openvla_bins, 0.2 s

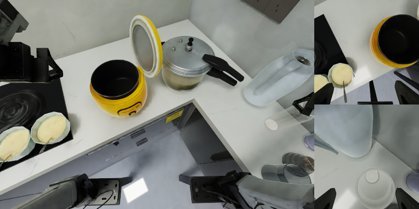R 508 12 420, 17 -12 98, 93 34 -12, 91. L -284 -76 307, -3 -1 100, 100 -2 3, 92. Camera 562, 1 -46 -89

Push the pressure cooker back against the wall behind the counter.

89 111 134 133 133 130 221 128 128 128 128 128 128 255
